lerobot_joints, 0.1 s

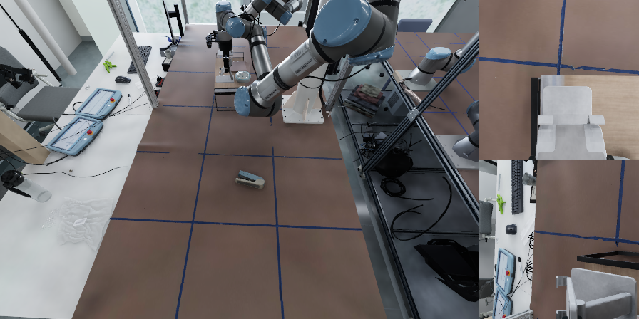R joints 36 -89 136 -76 75 150, 482 -333 317, 70 5 -72, -71 -6 -70, 8. L joints -38 -157 -88 -65 -116 -66, 489 -26 284, 0 0 -100, 7 -100 0, 65. Camera 371 1116 1007, 2 -56 -83, -100 -4 0
{"right_j1.pos": 35.8, "right_j2.pos": -89.3, "right_j3.pos": 136.3, "right_j4.pos": -76.2, "right_j5.pos": 74.9, "right_j6.pos": 149.8, "right_grip.pos": 9, "left_j1.pos": -38.2, "left_j2.pos": -156.8, "left_j3.pos": -88.4, "left_j4.pos": -64.8, "left_j5.pos": -115.8, "left_j6.pos": -66.4, "left_grip.pos": 74}

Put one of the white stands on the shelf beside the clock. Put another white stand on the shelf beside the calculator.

{"right_j1.pos": 34.0, "right_j2.pos": -90.6, "right_j3.pos": 133.9, "right_j4.pos": -72.9, "right_j5.pos": 73.4, "right_j6.pos": 150.7, "right_grip.pos": 0, "left_j1.pos": -37.1, "left_j2.pos": -155.5, "left_j3.pos": -86.9, "left_j4.pos": -67.9, "left_j5.pos": -115.1, "left_j6.pos": -67.3, "left_grip.pos": 28}
